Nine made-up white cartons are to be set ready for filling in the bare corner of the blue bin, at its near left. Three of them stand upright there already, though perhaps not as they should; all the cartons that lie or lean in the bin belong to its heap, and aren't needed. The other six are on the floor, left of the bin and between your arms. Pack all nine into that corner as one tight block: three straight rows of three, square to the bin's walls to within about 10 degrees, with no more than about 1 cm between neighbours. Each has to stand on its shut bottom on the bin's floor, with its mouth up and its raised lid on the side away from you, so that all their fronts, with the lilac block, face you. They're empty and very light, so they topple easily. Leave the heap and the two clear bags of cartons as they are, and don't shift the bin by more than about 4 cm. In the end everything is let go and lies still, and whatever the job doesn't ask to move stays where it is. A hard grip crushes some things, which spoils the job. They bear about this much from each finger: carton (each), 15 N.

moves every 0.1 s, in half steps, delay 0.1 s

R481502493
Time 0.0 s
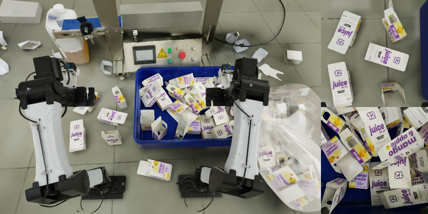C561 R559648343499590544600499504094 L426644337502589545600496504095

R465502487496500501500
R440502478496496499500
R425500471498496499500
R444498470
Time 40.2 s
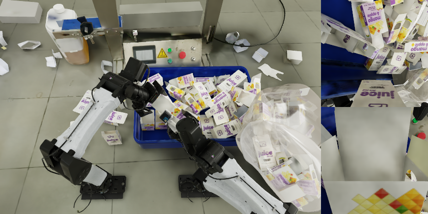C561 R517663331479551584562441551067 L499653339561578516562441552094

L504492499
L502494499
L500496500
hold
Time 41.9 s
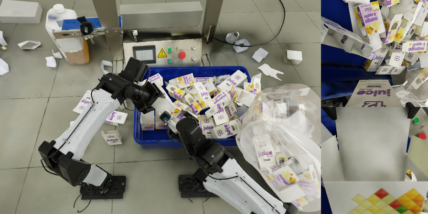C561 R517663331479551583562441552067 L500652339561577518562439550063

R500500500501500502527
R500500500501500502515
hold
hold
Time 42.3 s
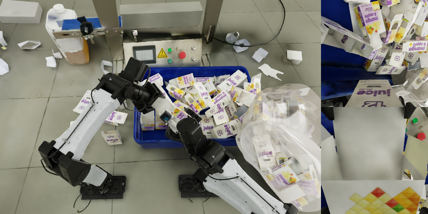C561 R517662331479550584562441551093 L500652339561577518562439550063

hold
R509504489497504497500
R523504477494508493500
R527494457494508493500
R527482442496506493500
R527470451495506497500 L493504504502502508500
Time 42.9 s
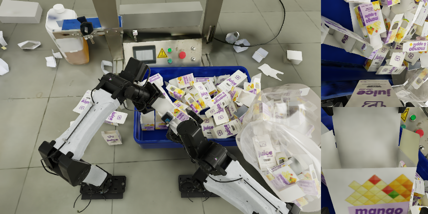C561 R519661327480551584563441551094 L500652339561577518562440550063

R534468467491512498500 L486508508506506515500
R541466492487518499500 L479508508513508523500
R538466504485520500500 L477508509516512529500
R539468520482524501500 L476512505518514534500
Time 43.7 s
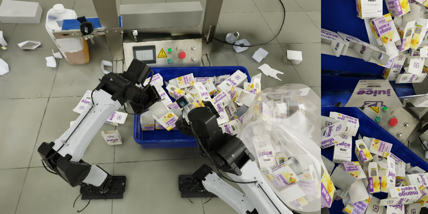C561 R531642330495553584579451536094 L494654337544587523578450537063

R519490530483506505500 L480514502515512531500
R524490533483508505500 L480514502516512533500
R526488534485510504500 L484512501515512531500
R528486540485510506500 L483516499516512533500
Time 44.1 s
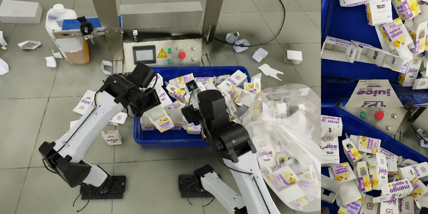C561 R538636337503557582586457527094 L492656336533591527587460529063

R533490543483510507500 L481520499516512535500
R531492537485508506500 L481522499515510531500
R532492539488508508500 L482530495514510534500
R529496537486506508500 L484530496516510533500
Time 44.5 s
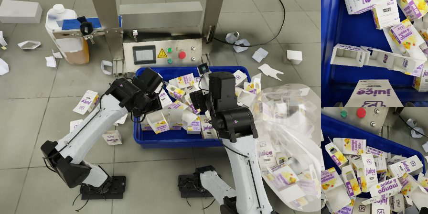C561 R546632346510560579591461517094 L492658335522593531593471521063

R520498527487502506500 L489522497514508527500
R519498524489502505500 L491522498516510527500
R516506518489500505500 L494524500515508525500
R513508517491500505500 L496524499515508523500
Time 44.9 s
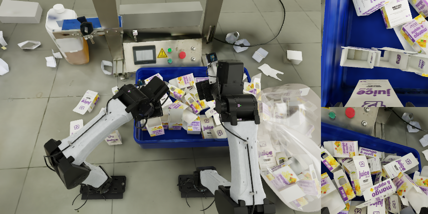C561 R551629352513562577593465512094 L491663332511593534597483515063

R505512509490498503500 L496522501514508521500
R492514502490494501500 L495518505514506519500
R489512499492492500500 L497516505513506517500
R491514498492492500500 L497514505510506514500
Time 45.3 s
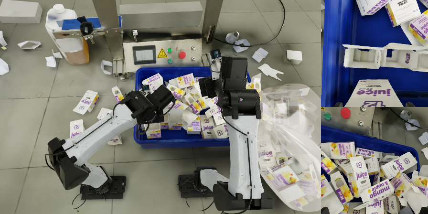C561 R554628354515563576594467510094 L491667330504593537599492510063

R491516496492492500500 L497514505510504512500
R491516498492494500500 L497514503508504512500
R493514498494494500500 L498516501508504512500
R496512499494496500500 L499514502507504510500
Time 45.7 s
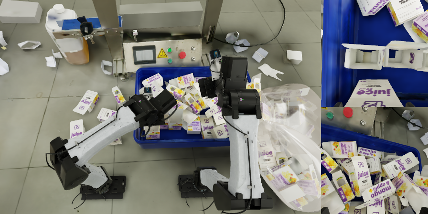C561 R553629354513564575594467512094 L491670329500592539600497507063

R496506499 L497510505505502509500
R498504501 L498504507506502507500
L498502507506500507500
R500496500 L498504507504500505500
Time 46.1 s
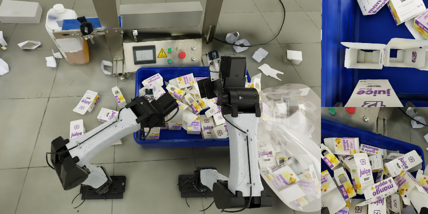C561 R553631353512567574593468514094 L492671329499592540600499506063

R500494500 L498504507504500505500
R500496500 L498504507
L497504505
L499506502
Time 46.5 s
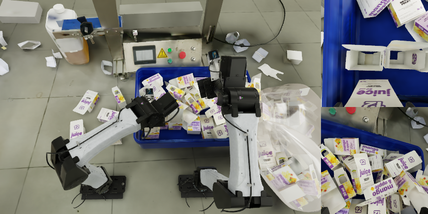C561 R553631353512566574593467514094 L491670329498591542600500506063

L500506500
L500506500
L502504499
hold
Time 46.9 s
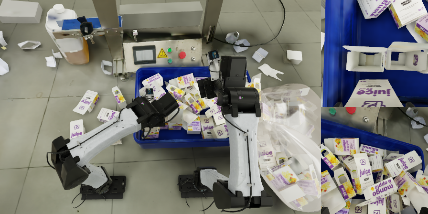C561 R553631353512566574593467514094 L491671330497591542600501506063

hold
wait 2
L504508505503502497500
L505516511505502496500
L497528518505502496500
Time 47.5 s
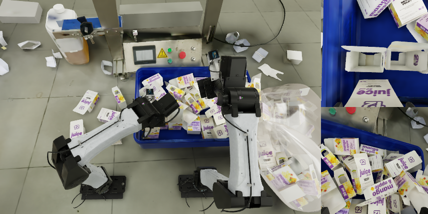C561 R553631353512566574593467514094 L491672330497591542600501505063

L491528521505502495500
L491514519505500495500
L489506520506498492500
L490500517505500490500
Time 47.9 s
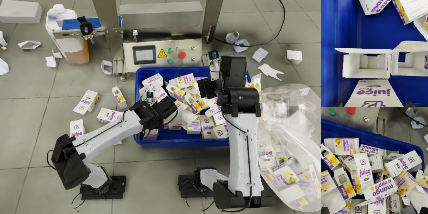C561 R553631353512566574593467514094 L490679331495591541600504504063

L487506514504498493500
L489502513504498493500
L495498512504498491500
L497498511504500491500
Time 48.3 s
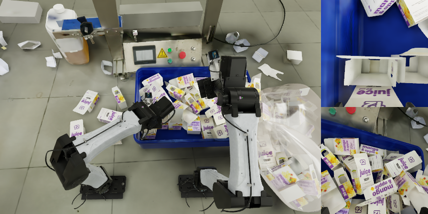C561 R553631353512566574593467514094 L488682333495591542600504504063

L497500511504498491500
L498498509502498491500
L499496504502498493500
L498496501500498494500
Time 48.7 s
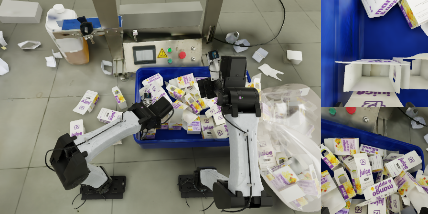C561 R553631353512566574593467514094 L488684334495590542600504505063

L498496499500498494500
L498494499500498494500
L498494499500498494500
L498494499500498494500
L498494499
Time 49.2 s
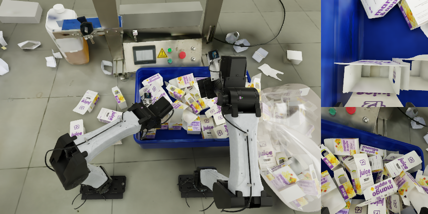C561 R553630354512566574593467514094 L488685334495590543600503505063

L498494501
L500494500
L500494500
L502494499
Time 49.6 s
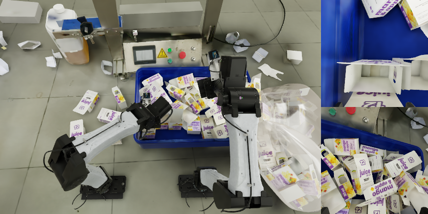C561 R553630353512566574593467514094 L487684334496591542600502505063

L502496501
hold
hold
L501498502500500500507
L501498502500500500507
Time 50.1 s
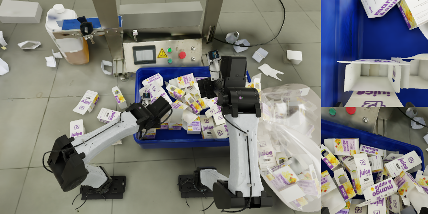C561 R553630353512566574593467514094 L487684334497591542600501505064

L501498502500500500505
hold
hold
hold
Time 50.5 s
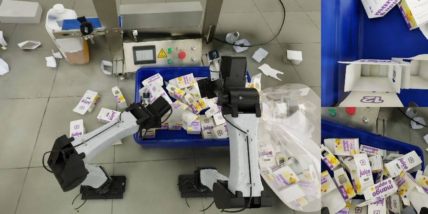C561 R553630353512566574593467514094 L487684334497591542600501505069

L498492499499500502500
L495486495
L491474492495500505500
L488466489495500505500
L491448490495502505500
L491440490495502505500
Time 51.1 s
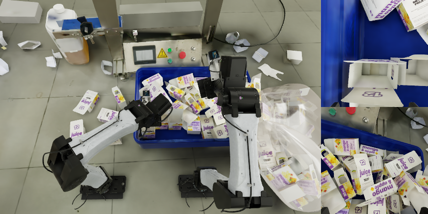C561 R553630353512566574593467514094 L487679334497591542600501505069

L475444484495504504500
L455456480493504504500
L426476467491506505500
L414480462492506502500
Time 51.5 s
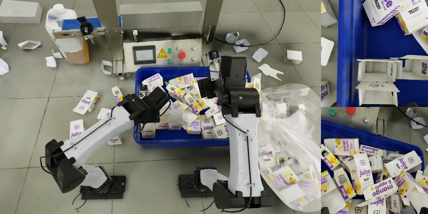C561 R553630353512566574593467514094 L484670334498591542600499505069

L431492463493508504500
L433510461491508505500
L433522461489508505500
L426526461491504505500
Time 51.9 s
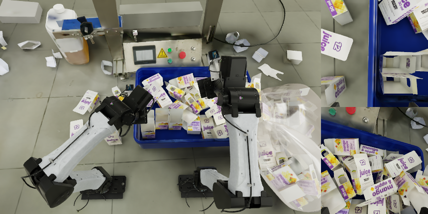C561 R553630353512566574593467514094 L472666330500591542600498505069

L424520459495504504500
L425520457495504504500
L430526460493504504500
L439528461493504504500
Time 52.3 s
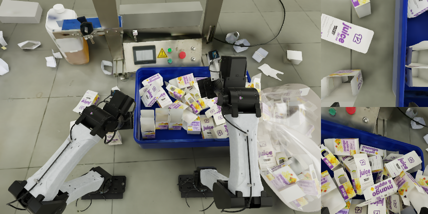C561 R553630353512566574593467514094 L459667324499591542600497508069

L450528464493504504500
L460528468493506504500
L467524472494506502500
L479522479494506502500
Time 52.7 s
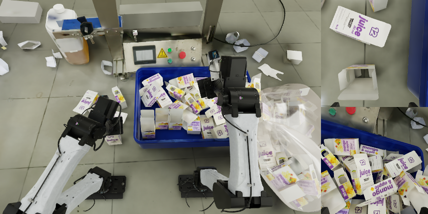C561 R553630353512566574593467514094 L450669320498591542600498510069

L484522482494504502500
L489520484494504502500
L487522485494502502500
L485520485494502502500
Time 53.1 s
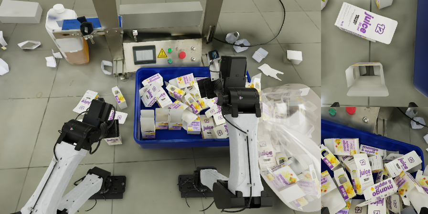C561 R553630353512566574593467514094 L447670318498590543599497510069

L485520485494502502500
L487520485494502502500
L492518486494502502500
L497516488494504502500
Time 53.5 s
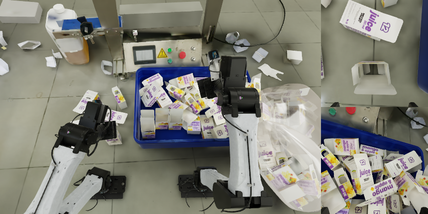C561 R553630353512566574593467514094 L444671316497590543599498511069

L500516492494504502500
L500516494494502502500
L500516494494502502500
L500514494494502500500
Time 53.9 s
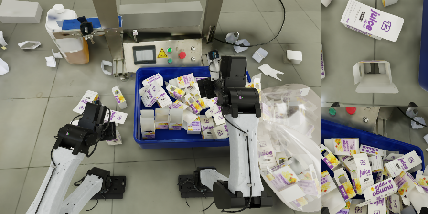C561 R553630353512566574593467514094 L444671316497590543599498511069

L501512496
L501508498
L501504498
L500502500
